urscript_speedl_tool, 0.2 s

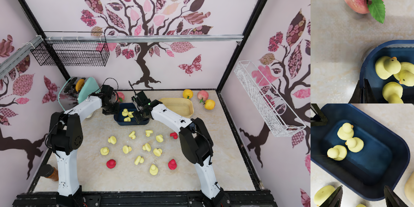R -89 692 498, -30 84 45, 79 -4 61, 68. L -268 745 561, 10 93 34, 99 -12 4, 6. Camera 796, 0 76 65, 100 0 0

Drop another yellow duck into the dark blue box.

speedl(in_tool([-0.119, 0.022, -0.065, -0.07, -0.29, 0.23]), a=5) # right
rq_move(71) # right
speedl(in_tool([0.000, 0.000, 0.000, 0.00, 0.00, 0.00]), a=5) # left
rq_move(255) # left
